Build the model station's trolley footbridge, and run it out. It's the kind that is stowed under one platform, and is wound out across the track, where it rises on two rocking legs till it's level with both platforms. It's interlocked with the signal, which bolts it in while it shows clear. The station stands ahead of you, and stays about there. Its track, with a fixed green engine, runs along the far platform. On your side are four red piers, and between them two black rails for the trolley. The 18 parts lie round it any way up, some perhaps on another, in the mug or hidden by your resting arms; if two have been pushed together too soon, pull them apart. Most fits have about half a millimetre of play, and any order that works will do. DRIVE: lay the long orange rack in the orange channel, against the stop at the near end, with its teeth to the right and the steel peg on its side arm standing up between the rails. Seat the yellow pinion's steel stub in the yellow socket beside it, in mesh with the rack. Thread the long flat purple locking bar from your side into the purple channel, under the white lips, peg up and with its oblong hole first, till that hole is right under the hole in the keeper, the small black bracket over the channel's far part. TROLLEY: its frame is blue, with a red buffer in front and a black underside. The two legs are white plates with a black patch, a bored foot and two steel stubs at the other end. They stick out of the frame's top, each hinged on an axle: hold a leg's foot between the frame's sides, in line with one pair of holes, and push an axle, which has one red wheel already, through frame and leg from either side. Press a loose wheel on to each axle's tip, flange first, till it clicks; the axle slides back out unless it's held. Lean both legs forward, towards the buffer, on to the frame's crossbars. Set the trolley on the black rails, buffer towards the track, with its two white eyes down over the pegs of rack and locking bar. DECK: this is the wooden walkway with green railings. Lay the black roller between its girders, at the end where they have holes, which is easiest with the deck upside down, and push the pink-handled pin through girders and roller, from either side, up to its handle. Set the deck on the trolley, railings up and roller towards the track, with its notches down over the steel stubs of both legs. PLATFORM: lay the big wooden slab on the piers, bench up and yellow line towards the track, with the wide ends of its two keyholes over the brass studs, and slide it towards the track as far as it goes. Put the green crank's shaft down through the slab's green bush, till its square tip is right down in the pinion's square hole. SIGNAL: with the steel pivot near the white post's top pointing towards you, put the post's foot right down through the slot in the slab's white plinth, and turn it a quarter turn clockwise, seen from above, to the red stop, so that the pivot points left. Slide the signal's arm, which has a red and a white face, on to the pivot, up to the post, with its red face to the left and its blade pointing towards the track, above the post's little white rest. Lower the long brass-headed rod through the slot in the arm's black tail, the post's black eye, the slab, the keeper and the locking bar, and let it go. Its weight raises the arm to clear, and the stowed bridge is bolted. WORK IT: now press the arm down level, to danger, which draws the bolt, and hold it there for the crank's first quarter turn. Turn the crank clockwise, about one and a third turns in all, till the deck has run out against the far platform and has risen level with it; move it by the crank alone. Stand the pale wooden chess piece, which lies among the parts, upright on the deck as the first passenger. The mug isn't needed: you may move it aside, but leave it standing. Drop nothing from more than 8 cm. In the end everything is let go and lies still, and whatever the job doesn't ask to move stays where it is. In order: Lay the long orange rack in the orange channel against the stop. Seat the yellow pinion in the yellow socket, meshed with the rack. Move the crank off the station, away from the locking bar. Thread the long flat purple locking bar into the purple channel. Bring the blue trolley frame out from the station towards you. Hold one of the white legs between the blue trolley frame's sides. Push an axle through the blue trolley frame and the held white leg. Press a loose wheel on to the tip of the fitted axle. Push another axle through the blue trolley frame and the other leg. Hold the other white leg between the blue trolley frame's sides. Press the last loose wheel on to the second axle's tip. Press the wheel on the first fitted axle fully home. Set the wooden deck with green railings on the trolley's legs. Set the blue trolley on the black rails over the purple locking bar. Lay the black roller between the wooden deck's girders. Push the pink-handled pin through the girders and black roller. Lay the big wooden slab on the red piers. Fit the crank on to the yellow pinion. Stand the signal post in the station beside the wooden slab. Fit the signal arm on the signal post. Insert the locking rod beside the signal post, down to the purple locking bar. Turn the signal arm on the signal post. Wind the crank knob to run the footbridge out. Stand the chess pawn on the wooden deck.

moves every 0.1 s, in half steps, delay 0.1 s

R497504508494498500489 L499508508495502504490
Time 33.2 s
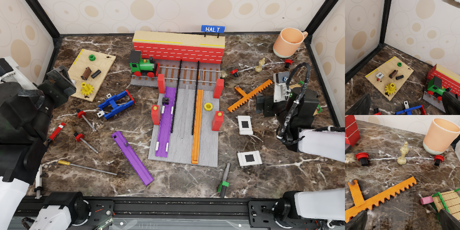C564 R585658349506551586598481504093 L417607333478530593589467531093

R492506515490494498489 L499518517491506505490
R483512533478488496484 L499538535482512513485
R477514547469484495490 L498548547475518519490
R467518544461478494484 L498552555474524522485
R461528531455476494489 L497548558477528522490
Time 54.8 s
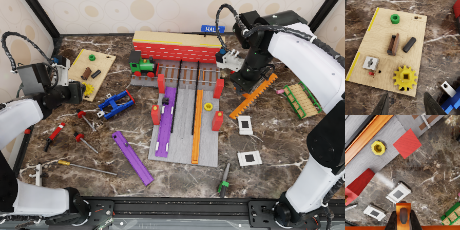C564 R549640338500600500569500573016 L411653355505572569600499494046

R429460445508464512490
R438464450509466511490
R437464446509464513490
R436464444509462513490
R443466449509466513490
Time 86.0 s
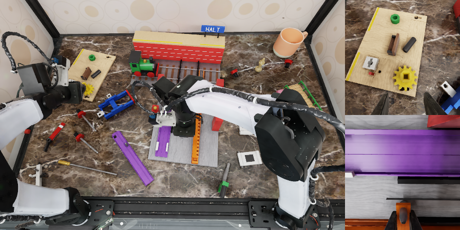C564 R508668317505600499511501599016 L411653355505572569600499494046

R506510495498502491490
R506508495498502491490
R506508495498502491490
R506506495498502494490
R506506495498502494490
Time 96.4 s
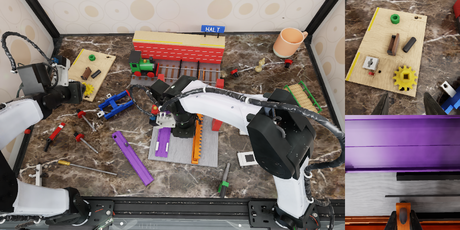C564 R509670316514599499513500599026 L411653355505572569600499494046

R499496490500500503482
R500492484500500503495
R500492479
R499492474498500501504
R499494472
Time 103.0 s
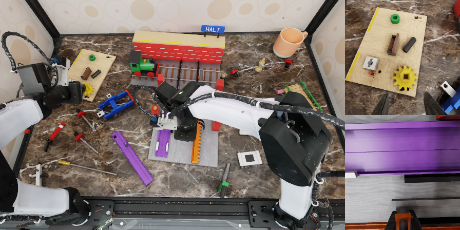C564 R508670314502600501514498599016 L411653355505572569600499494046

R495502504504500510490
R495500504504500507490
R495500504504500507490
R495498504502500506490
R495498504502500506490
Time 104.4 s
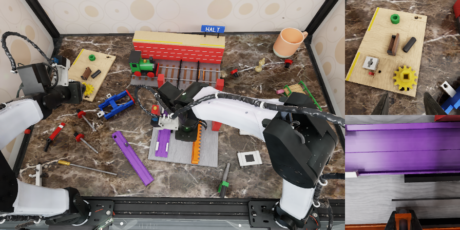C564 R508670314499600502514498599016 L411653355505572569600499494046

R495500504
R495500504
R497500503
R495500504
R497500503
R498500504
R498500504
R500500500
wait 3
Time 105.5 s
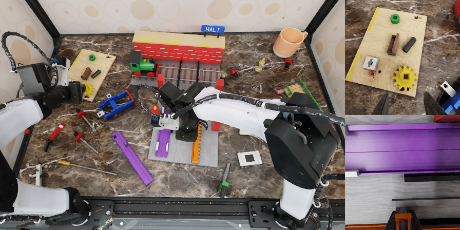C564 R508670314498600502514498599016 L411653355505572569600499494046

hold
R503502503499500496490
R503504503498500491490
R503506503498500489490
R504506502497500484490
R504510502497500481490
R504512502499500480490
R504514502500500479490
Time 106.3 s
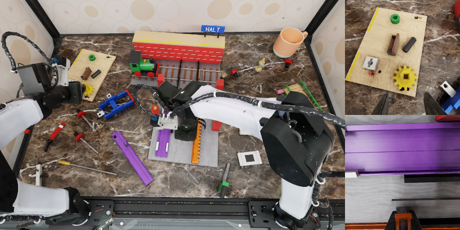C564 R508670315503600500514499599016 L411653355505572569600499494046

R504516502499500480490
R504514502500500484490
R504510502499500487490
R504508502501500492490
R504508502501502492490
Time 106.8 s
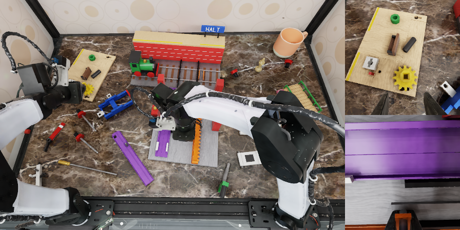C564 R508671314508600500514499599016 L411653355505572569600499494046

R504508502501502492490
R504508502501500492490
R504508502501500492490
R504508502501502492490
R504508502501500492490
R504508502501500492490
R504508502501500492490
R504508502501502492490
R504508502501502492490
R504508502501500492490
R504508502500500494490
R504508502500500494490
R504508502500502494490
R504508502500502494490
R504508502500500494490
R504508502500500494490
R504508502500500494490
R504508502500500494490
R504508502500500494490
R504506502500502494490
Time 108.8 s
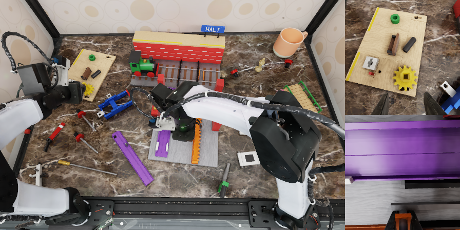C564 R508671314509600500514499599016 L411653355505572569600499494046

R504506502
R504506502
R504506502
R504506502
R504506502 L501504504
R504506502 L501508507501500502500
R504506502 L503518516503500503500
R503504503 L504528523505500506500
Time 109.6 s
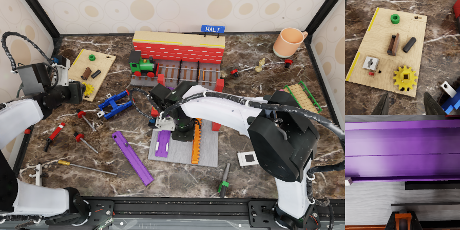C564 R508671314510599500514499599016 L411654356505572570600499494046

R504504502 L504536529505498506500
R504504502 L506534529505500506500
R504504502 L504524526505500506500
R504504502 L501516523507498505500
R504504502 L501512520505498503500
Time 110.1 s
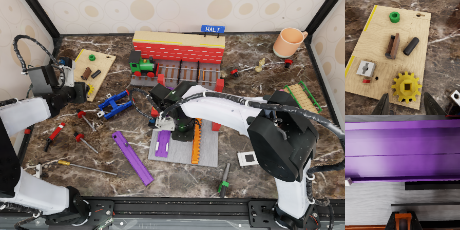C564 R508671314510599500514499599016 L411660360503571571600502494046

R503504503 L504514520
R504506502 L503516519
R503504503 L503512516
R504504502 L503506519
R503504503 L503502521
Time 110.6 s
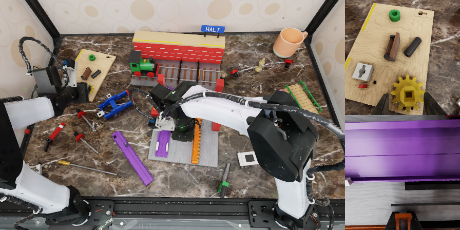C564 R508671314510599500514499599016 L411663362502571571600502494046

R504504502 L503500521
R504504502 L502498517
R504504502 L503496513
R503504503 L502494511
R504504502 L502494511
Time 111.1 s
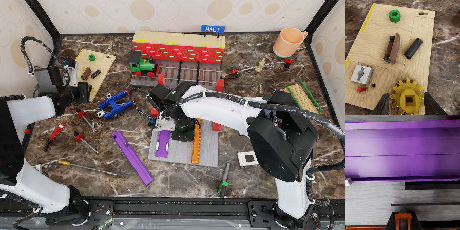C564 R508671314510599500514499599016 L411664363502571571600502494046

R504504502 L502496511
R504504502 L504496510
R503504503 L504496510
R503504503 L502496511
R504504502 L504496510
R504504502 L504496510
R503504503 L504496510
R504504502 L504496510
R504504502 L504496510
R503504503 L502496509
R503504503 L500498506
R504504502 L498498504
R503504503
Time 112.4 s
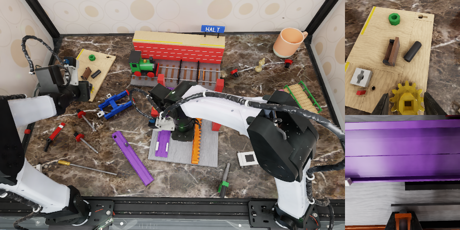C564 R508671314510599500514499599016 L412663364502570572600503494046

R504504502
R503504503 L498502501500500500460
R503504503 L500502500500500500460
R503504503 L500502500500500500474
R504504502 L500502500500500500480
R503504503 L500502500500500500480
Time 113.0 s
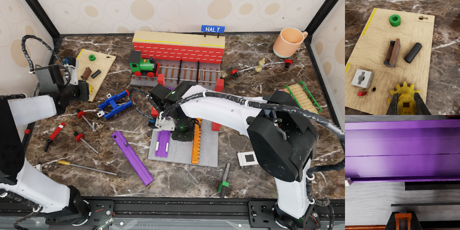C564 R508671314510599500514499599016 L411663364502569572600503495020

R503504503 L500502500500500500480
R503504503
R504504502
R504504502
R503504503
R504504502
R504504502
R503504503
R503504503
R503504503
R503504503
R504504502
R503504503
R504504502500500497514 L500492497
R504504502500500497508 L500482497
R500496503502500499507 L506462500497502500490
R494486500 L510440502
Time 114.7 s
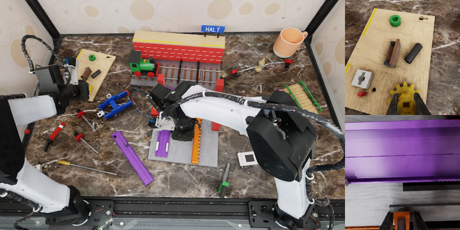C564 R508671315511599500514499599024 L411663364502570571600503495020

R484468503 L539424514500512500490
R474448504 L563412524503520500490
R474434501501494502500 L580420526503524500490
R479426497503490503500 L586434520500524500490
R492430488500486503500 L583444513499524498490
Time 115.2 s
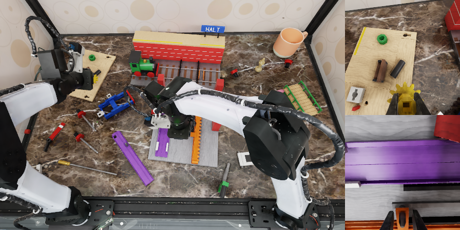C564 R504666315512599499513499599024 L423651371509570571599503484020

R501444489500488503500 L555458505499518498490
R504436483500480506505 L554458504499518498490
R507424478501472507505 L562460502497520500490
R509408471502466511500 L582454506497526500490
R507416478503472513500 L565462505500522500490
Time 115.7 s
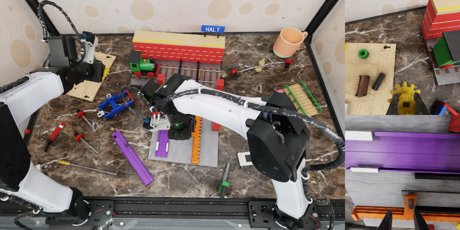C564 R506661311514599496505503600029 L436644373518570569596503473020

R512424474502470511500 L562468499497520500490
R521436469499466508500 L563476493494520500490
R525440462499460508500 L577466494494524500490
R519444470501468510500 L563470496497520500490
R516446470502468511507 L562470492497520500490
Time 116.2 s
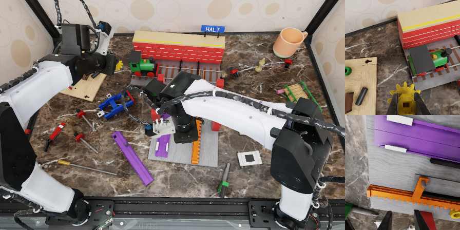C564 R509654306512599496489505599029 L450637375526570567592502461020

R516450470502466511507 L562472486496520501490
R523456462499460511500 L578464486496524501490
R515458474501468510500 L562470486497522500490
R516458473501466513500 L562474483497522500490
R519460470501464513500 L564482479497522500490
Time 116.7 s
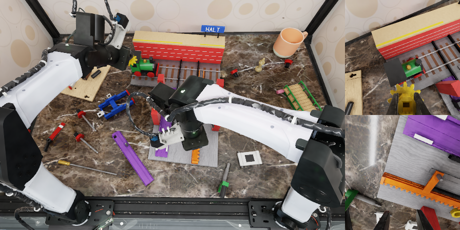C564 R513651301511599495474507596035 L462632374533570563587502451020

R525460462501460513500 L577478478497524500490
R523460462502458514500 L592486475497528500490
R521462463502458517500 L592498475497528500490
R524466463500458516500 L585512476497526500490
R522470465500456516500 L583522473497526500490
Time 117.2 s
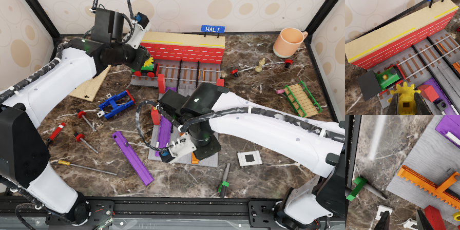C564 R520648293510599494455510589035 L479632370542572556579501439020

R521472466502456517500 L581520475499526498490
R521474466502456517500 L585516476502526499490
R512476477503466516500 L562502486505520496490
R510478478503466516500 L562502486505520496490
R513482475503464516500 L565500483506522495490
